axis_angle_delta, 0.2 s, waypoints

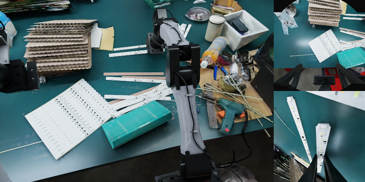R 612 -226 18, 44 15 -88, -90 9 -43, 17. L 274 231 310, 49 0 -87, -2 -100 -1, 92. Camera -108 7 717, 57 -13 -81, -23 -97 -1

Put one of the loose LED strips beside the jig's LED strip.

right position: 1.3 0.3 2.3; rotation: -0.01 -0.95 0.32 4.8; gripper: 1.2
left position: 0.0 0.0 0.0
